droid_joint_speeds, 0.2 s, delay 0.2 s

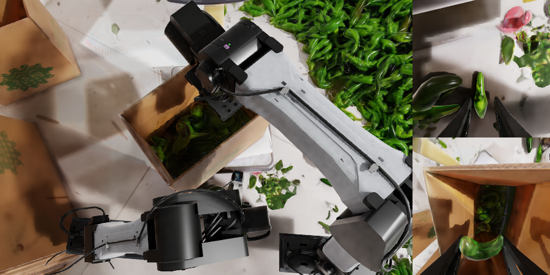R joints 44 107 103 -71 7 89, 307 22 369, 28 9 -96, -67 -69 -26, 64. L joints -79 133 44 9 -15 -70, 106 -43 22, 30 -12 -95, -15 -99 8, 39. Camera 52 -1 905, 28 6 -96, 7 -100 -4

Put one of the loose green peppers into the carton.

[0.16, 0.07, -0.38, 0.39, 0.03, 0.15, 0.36, 0.01, 0.01, -0.01, 0.03, 0.01, 0.03, 0.72]
